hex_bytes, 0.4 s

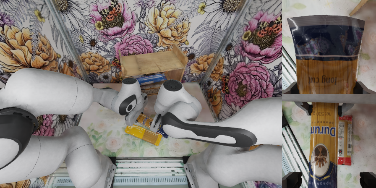R 101 601 326, -6 100 4, 47 0 88, 76. L -12 662 375, 15 98 -11, 50 3 87, 56. Camera 881, 0 76 65, 100 0 0

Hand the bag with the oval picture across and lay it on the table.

7FE7FF7F87FC8097FF004A2B6958458F78378D66A0
